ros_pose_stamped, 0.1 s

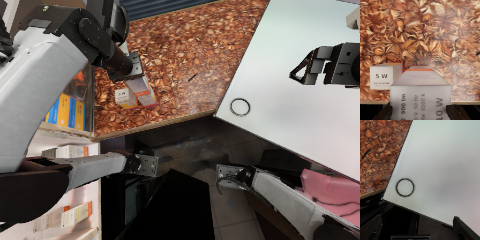R 276 -285 315, 46 -1 -89, -2 -100 0, 93. L 327 222 217, 37 14 -92, 32 -95 -2, 55. Camera 65 -6 567, 28 10 -95, 12 -99 -7
right_pose: {position: {x: 0.2764, y: -0.2849, z: 0.3148}, orientation: {x: 0.971, y: -0.011, z: 0.238, w: 0.002}}
right_gripper: {position: 0.0932}
left_pose: {position: {x: 0.3268, y: 0.2223, z: 0.2166}, orientation: {x: -0.966, y: -0.159, z: -0.199, w: 0.042}}
left_gripper: {position: 0.0551}

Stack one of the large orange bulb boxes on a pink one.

right_pose: {position: {x: 0.2763, y: -0.2847, z: 0.3147}, orientation: {x: 0.971, y: -0.011, z: 0.238, w: 0.002}}
left_pose: {position: {x: 0.3286, y: 0.2216, z: 0.2095}, orientation: {x: -0.966, y: -0.157, z: -0.203, w: 0.039}}
left_gripper: {position: 0.0532}
